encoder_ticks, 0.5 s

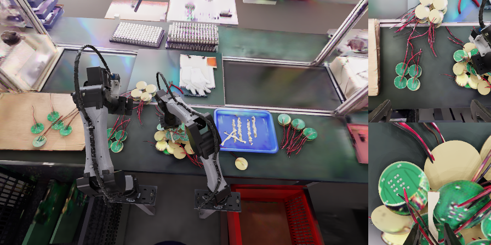R joints 36 122 98 -65 -3 19, 326 56 48, -2 4 -100, 30 -95 -5, 30. L joints 14 77 98 -85 6 12, 270 242 301, 46 -1 -89, 0 -100 1, 93. Camera -160 -32 964, 50 2 -87, 7 -100 2
2460,3440,3158,1311,2016,2262,30,2205,2919,3164,1082,2121,2188,93

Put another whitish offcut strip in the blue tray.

2490,3475,3191,1279,2096,2301,30,2205,2919,3164,1082,2121,2188,93
